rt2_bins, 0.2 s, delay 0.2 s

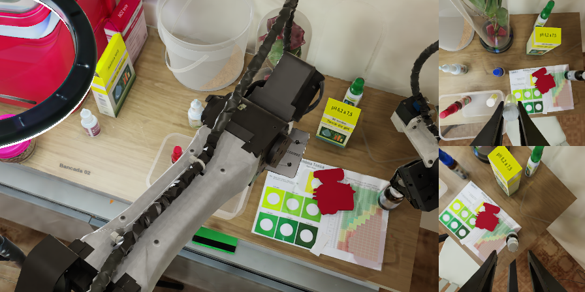R 281 -225 111, 40 12 -91, 29 -96 0, 48. L 355 -27 130, 36 -26 -90, -53 -84 3, 22. Camera 40 107 777, 45 -8 -89, -17 -99 0

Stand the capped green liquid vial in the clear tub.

0 128 128 128 128 128 128 124 133 146 122 129 129 142 222
